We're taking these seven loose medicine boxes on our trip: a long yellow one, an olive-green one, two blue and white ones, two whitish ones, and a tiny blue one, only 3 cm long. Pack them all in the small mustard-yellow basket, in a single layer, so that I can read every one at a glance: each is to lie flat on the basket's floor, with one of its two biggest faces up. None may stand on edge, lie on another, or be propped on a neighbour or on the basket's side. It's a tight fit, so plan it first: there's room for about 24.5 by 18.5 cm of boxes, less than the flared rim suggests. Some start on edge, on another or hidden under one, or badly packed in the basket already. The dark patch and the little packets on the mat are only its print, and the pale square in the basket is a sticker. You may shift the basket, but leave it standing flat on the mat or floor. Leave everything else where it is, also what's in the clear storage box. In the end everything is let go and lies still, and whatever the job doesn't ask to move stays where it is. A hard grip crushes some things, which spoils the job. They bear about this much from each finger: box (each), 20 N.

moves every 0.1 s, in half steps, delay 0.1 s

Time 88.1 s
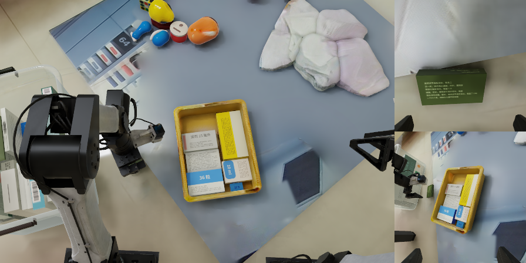C570 R584657306431557545572558538070 L453725315503600495544494410094

L490490520511498504500
L490490516509498505500
L492488515508498503500
L492488511506498504500
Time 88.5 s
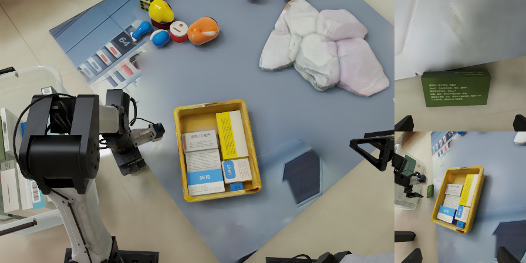C570 R584657306431557545572558538070 L453725317503600497544496410094

L493488508
L494492505
L495496503
hold
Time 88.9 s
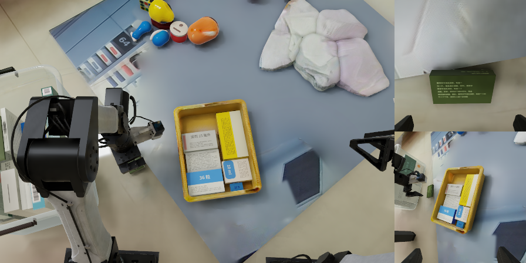C570 R584657306431557545572558538070 L453723318502600500544499410094

hold
hold
hold
L500518509504500498500
L500534518506500499500
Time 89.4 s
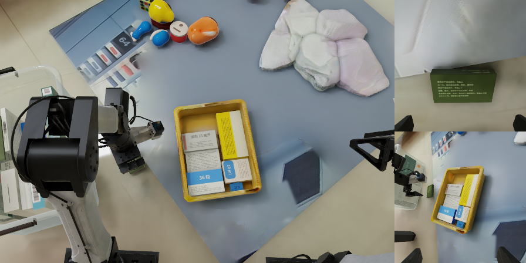C570 R584657306431557545572558538070 L452723318502600500544499410094

L501548515506500499500
L502562504
L503562496
L502558495
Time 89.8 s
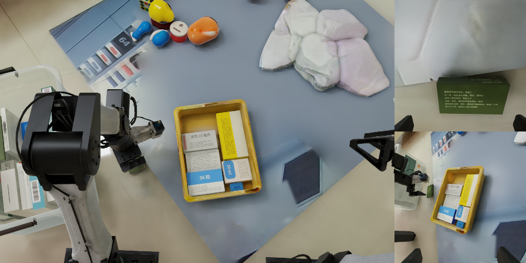C570 R584657306431557545572558538070 L452728320502600504544503410094

L503554488495500498500
L503554479493500499500
L503542479493500499495
L502530486495500498495
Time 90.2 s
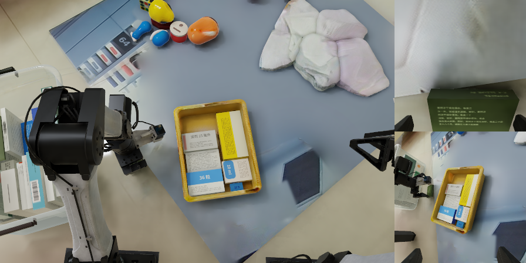C570 R584657306431557545572558538070 L452734320502600503544502410093

L501522488495500498495
L503520488495500498495
L503520488495500498495
L502520486495500498495
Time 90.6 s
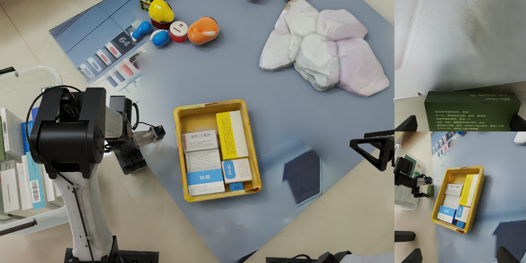C570 R584657306431557545572558538070 L452735319502600503544502410086

L501518488495500498495
L501516488496500500495
L501516488496500500495
L500516491496500500495
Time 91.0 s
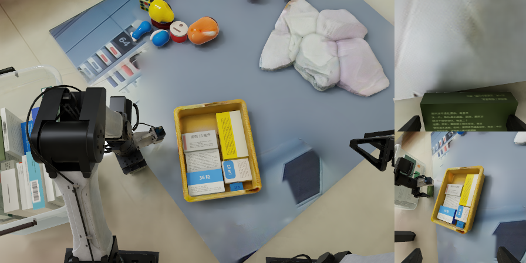C570 R584657306431557545572558538070 L452735319503600502544500410080

L500516491
L498516492
L498516492
L498516492
L498484510505500502500
L498452528512500501500
L504400518507492501500
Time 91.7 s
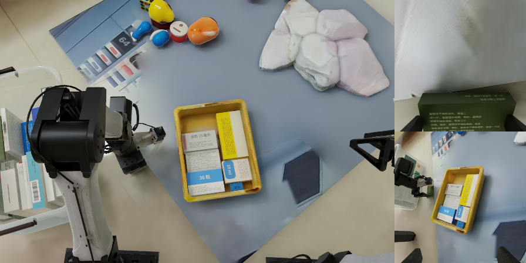C570 R584657306431557545572558538070 L453735319503600502544500410077

L512352505500484500500
L554364505489444501500
L592402502478408500500
L633456517475386499500
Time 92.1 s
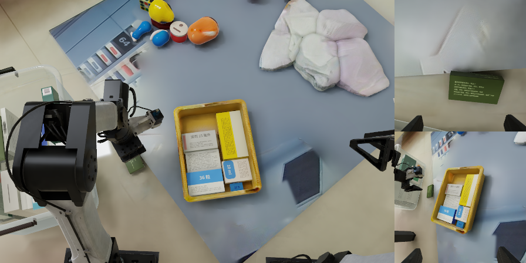C570 R584657306431557545572558538070 L456716325502600507556504417076

L643486524476374501500
L639506534479366503500
L636508542482364504500
L631504554490368503500
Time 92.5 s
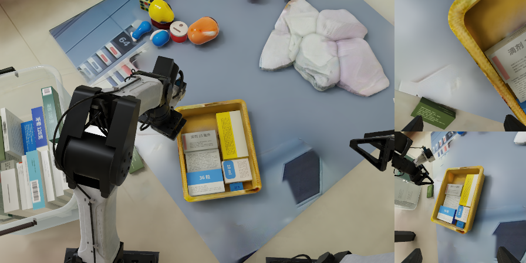C570 R584657306431557545572558538070 L480712334502600502590499457076

L627504565496372502500
L594524547498414501500
L567546527498454501500
L526562498494480501500
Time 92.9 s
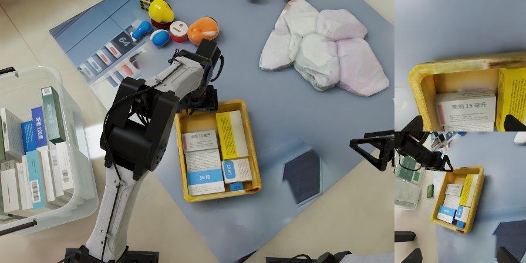C570 R584657306431557545572558538070 L500714347503600506600497505076

L509566491495490503500
L505562496496494502500
L507560496
L505544497
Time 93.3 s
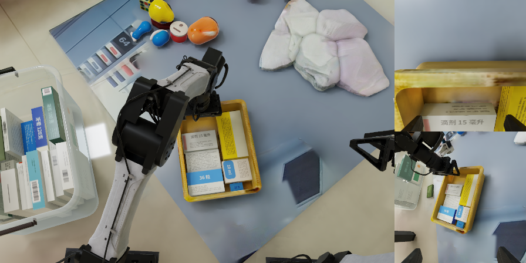C570 R584657306431557545572558538070 L502724346501600502599499511076

L505526497
L504512498
L503510496
L502510495
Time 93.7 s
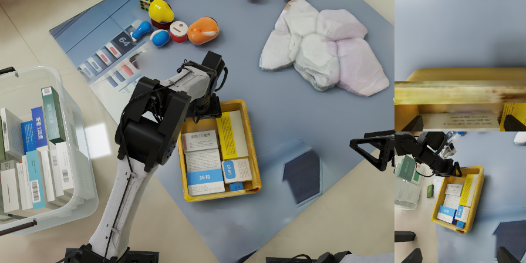C570 R584657306431557545572558538070 L502727346501600503599498511076

L503510492
L501510493
L501510493
L502508495
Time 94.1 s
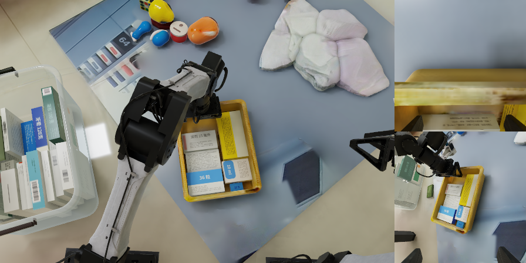C570 R584657306431557545572558538070 L502727346501600503599498512076

L502504495
hold
hold
hold
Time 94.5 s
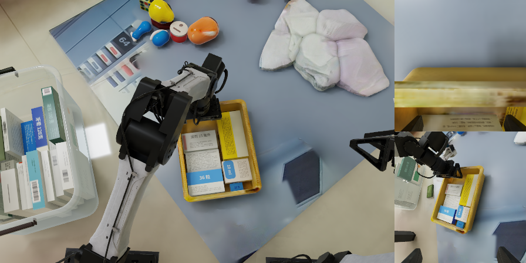C570 R584657306431557545572558538070 L502728345501600502599499512076

hold
hold
hold
L499498503
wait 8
L503468510504502498500
L509438518505502497500
L490392503502514499500
L474346488500524500500
L436352478508566498500
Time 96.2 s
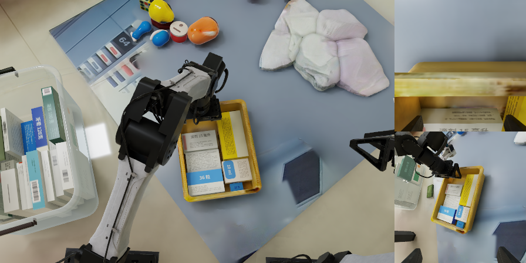C570 R584657306431557545572558538070 L502724344500600501600500509076

L399386467513600498500
L359444444508618503509
L348478443506624504509
L352486443508628503511
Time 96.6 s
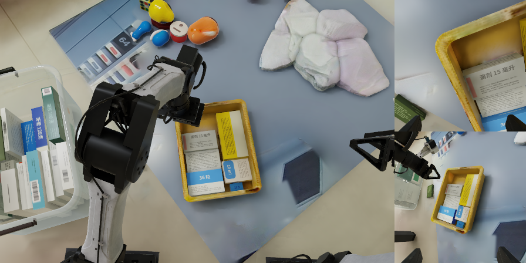C570 R584657306431557545572558538070 L485709335501600501595499470082

L361478452513630500506
L371486474522624500508
L377500489528618502506
L417546507526580503500
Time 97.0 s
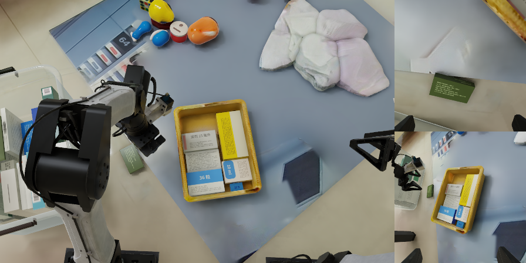C570 R584657306431557545572558538070 L461710323502600499566498425093

L452584519521544503500
L484592508507522501500
L497594481493512499500
L500554482492508497500
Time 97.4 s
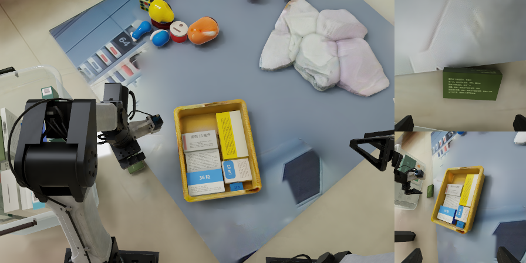C570 R584657306431557545572558538070 L452722320501600502548501412094

L502522495
L501502506
L501500506
L502500504
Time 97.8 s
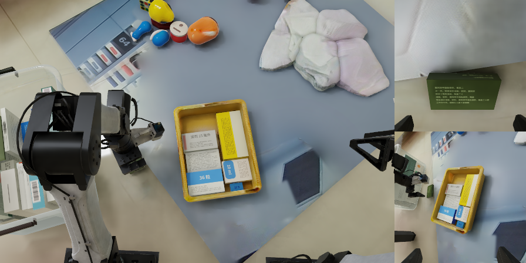C570 R584657306431557545572558538070 L452727318501600499546499411094

hold
hold
hold
L503508505502500499500
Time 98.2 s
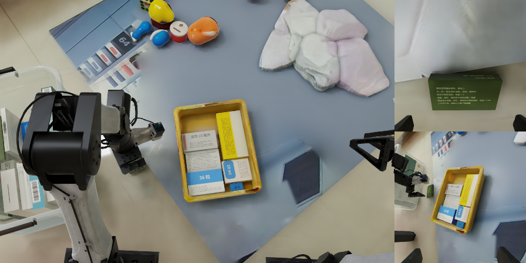C570 R584657306431557545572558538070 L452727318501600499545499411094

L502516508
L502524508
L503528505502500499500
L504526509
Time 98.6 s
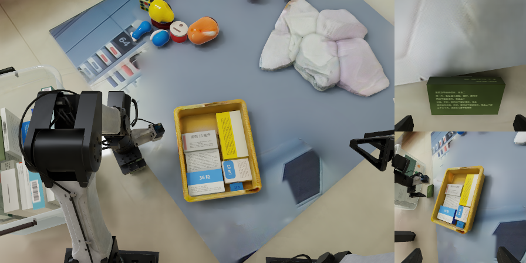C570 R584657306431557545572558538070 L452729318501600499545499410094

L503524512
L504526509
L504526507
L504526503
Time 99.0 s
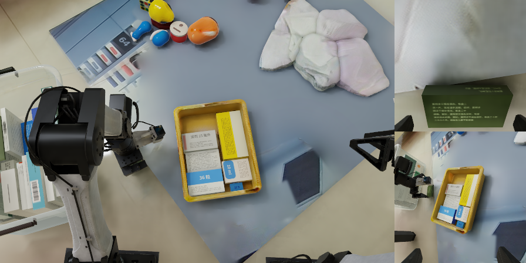C570 R584657306431557545572558538070 L452733318501600500544499410094

L504526498499500498500
L504518498
L504512498
L504504503
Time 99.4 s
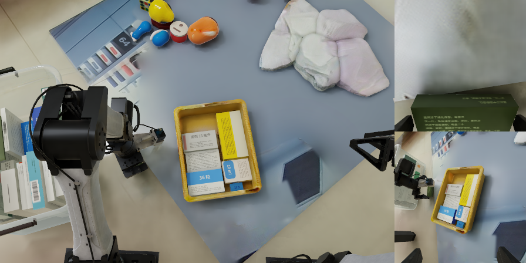C570 R584657306431557545572558538070 L452737318501600499544499410094

L504502505
L504502503
L504502503
L504502503
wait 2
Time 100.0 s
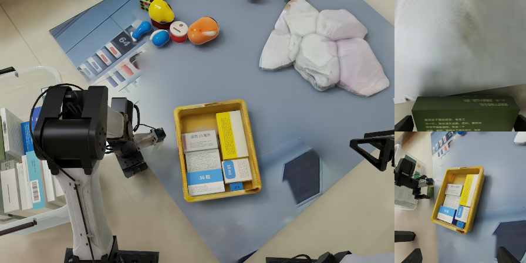C570 R584657306431557545572558538070 L452737318502600499544499410094

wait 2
L500500500500500500495
L500500500500500500495
L500500500500500500495
L500500500500500500495
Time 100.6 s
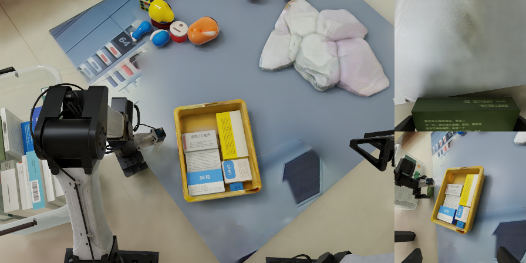C570 R584657306431557545572558538070 L452737318502600499544499410089

L500500500501500502495
L500500500500500500495
L500500500500500500495
L497500499500500500495
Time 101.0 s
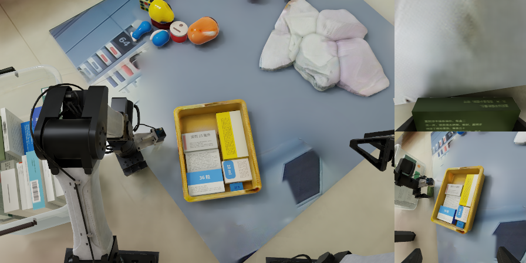C570 R584657306431557545572558538070 L452737318502600500544499410083

L499500498500500500495
L499500498500500500495
L500500500500500500495
L499468516507500501508
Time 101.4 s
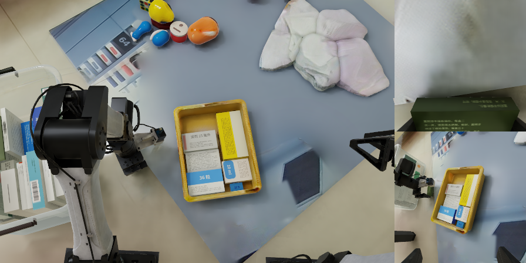C570 R584657306431557545572558538070 L452737318502600500544499410082

L501438533516500501500
L507386523509492500500
L513342509500484500500
L553358503489444501500
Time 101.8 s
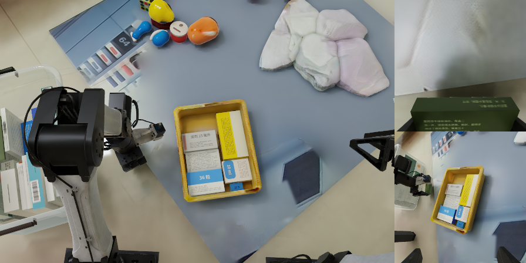C570 R584657306431557545572558538070 L452729321502600504546502411082

L592396502478408500500
L628450516476384501500
L637478525479372502500
L635498534482366504500
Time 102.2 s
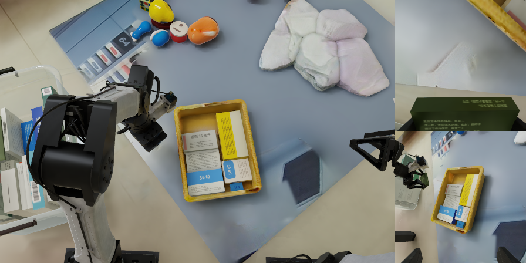C570 R584657306431557545572558538070 L468712329502600503573500432082

L632502542485362505500
L626500557493366504500
L619498566499370503500
L586516549499412503500
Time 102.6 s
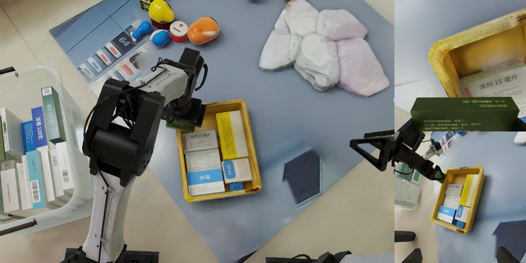C570 R584657306431557545572558538070 L493714341502600502599498484082

L558536532499452503500
L519552506495478504500
L501558497495488504500
L494556496498492505500
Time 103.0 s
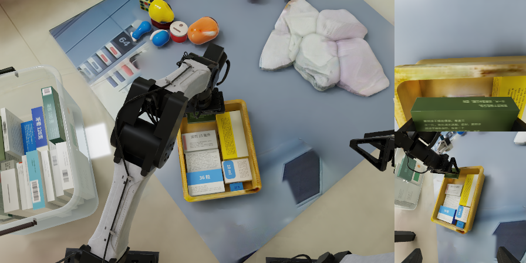C570 R584657306431557545572558538070 L503720346503600502600497509082

L496552502
L495534504
L495520503
L496508502
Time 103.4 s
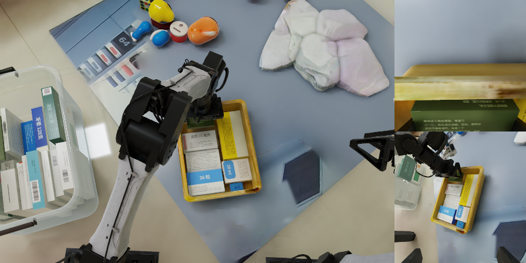C570 R584657306431557545572558538070 L503727345502600501599498511082

L496504502
L495504498
L495504498
L493504499
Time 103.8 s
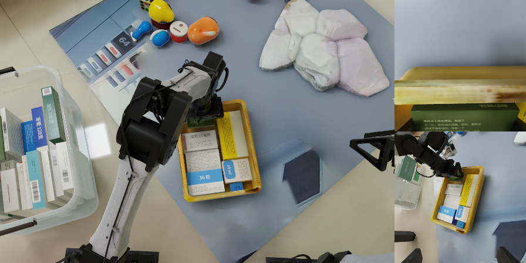C570 R584657306431557545572558538070 L503727346503600502599497512082

L495504498
L495504498
L496504497
L496502497
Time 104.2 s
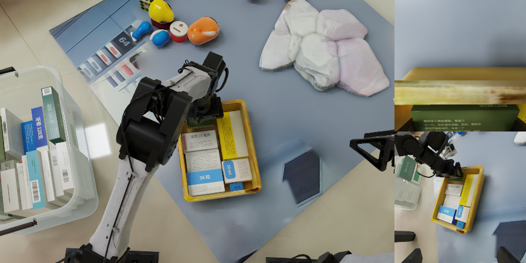C570 R584657306431557545572558538070 L503727346501600502599498513082

hold
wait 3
L504500507501502497500
L505500511
L506500513
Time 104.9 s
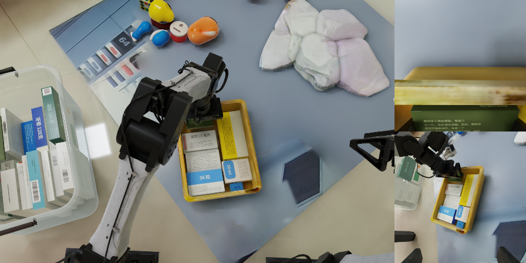C570 R584657306431557545572558538070 L502728345500600502599499513082

L506496513
L506500513
L505504511
L506512513
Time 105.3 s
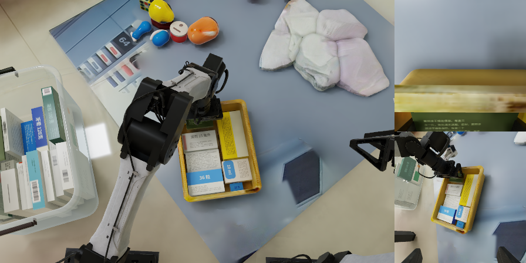C570 R584657306431557545572558538070 L502729346500600502599500513082

L506516513
L507516514505502496500
L507516514506502495500
L505516511505502496500
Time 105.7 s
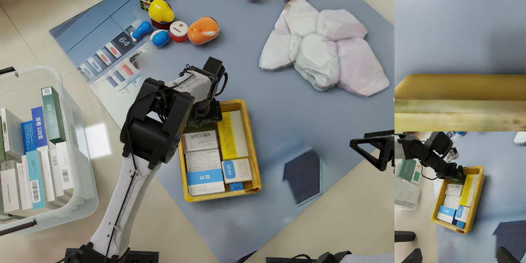C570 R584657306431557545572558538070 L502733345500600501599500513082

L502522504
L499520498
L498514496
L499508498
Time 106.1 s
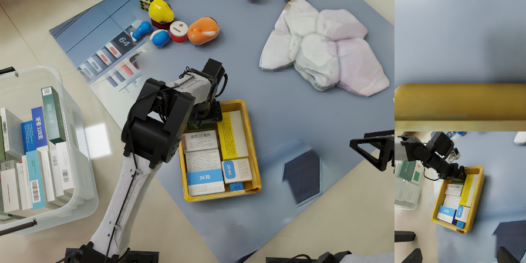C570 R584657306431557545572558538070 L502735346501600503599499513082

L498508496
L498508496
L498508496
L498508496
L498506496
L498506496
L498506496
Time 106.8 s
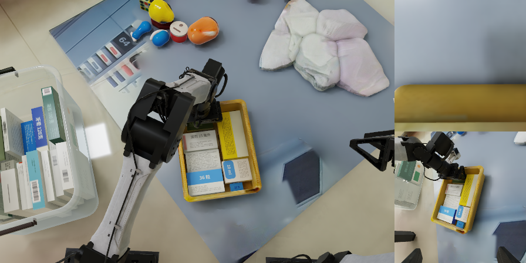C570 R584657306431557545572558538070 L503735346501600503599498512082

L499506494
L500506496
L500502496497500499514
L498500496497500499506
L501486502
L504476507502500499500
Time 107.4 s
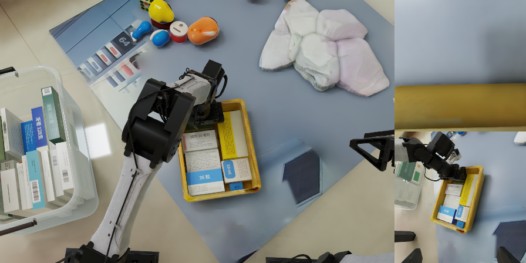C570 R584657306431557545572558538070 L503736346502600503599498511090

L506460513
L509448518505498497500
L504422513504498500500
L501396511503498501500
L499354498508496494500
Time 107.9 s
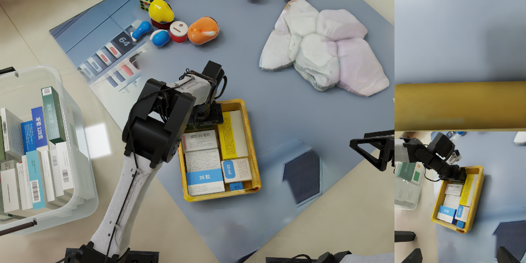C570 R584657306431557545572558538070 L502736345501600501599499511088

L498316492519494484500
L492296475527492473500
L491296473536490465500
L482310464537488462500
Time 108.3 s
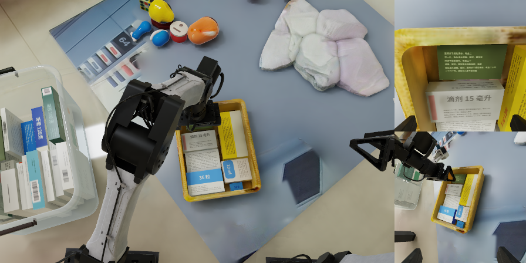C570 R584657306431557545572558538070 L499717336506600503599494511088

L476322456535488463500
L476328451533488464500
L476332451533488464500
L481350465532488469500
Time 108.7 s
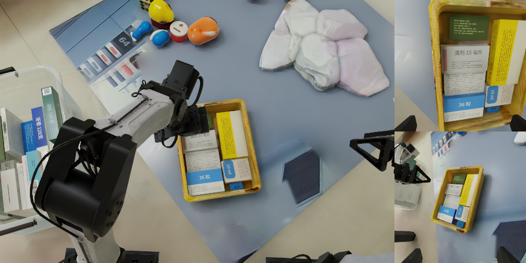C570 R584657306431557545572558538070 L493694323520597515597478513088

L483372475530488474500
L492414488521490483500
L497448495510492488500
L500464504507494492500
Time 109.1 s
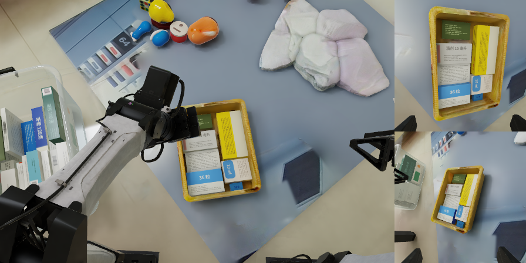C570 R584657306431557545572558538070 L490679318529592527594467513088

L501468506505494493500
L499468507506494495500
L499468507506494495500
L500468509508496494500
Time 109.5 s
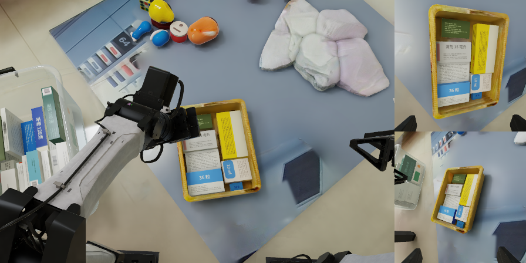C570 R584657306431557545572558538070 L490679318529592526593466514088

L502472508509496496500
L504478507507498496500
L504488507
L503496505
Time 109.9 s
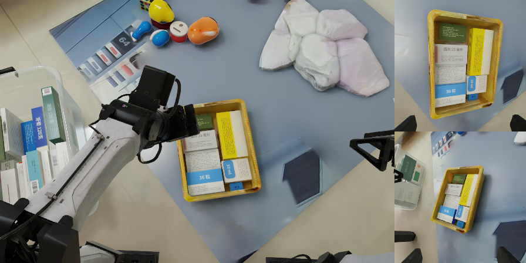C570 R584657306431557545572558538070 L490676318531590530592464515088

L503498505
L503498505
L502498504
L502500504
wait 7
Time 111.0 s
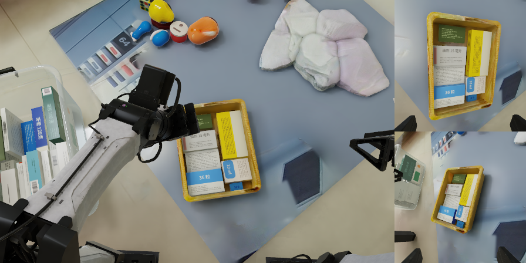C570 R584657306431557545572558538070 L490675319531590531592464515088

hold
hold
hold
hold
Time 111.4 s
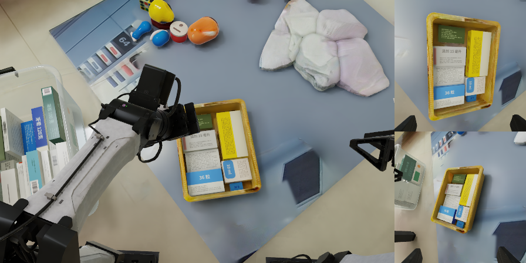C570 R584657306431557545572558538070 L490675319531590531592463515088

hold
hold
hold
hold
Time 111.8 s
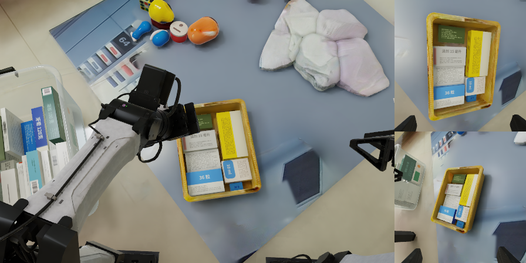C570 R584657306431557545572558538070 L490675319531590531592463515088

done
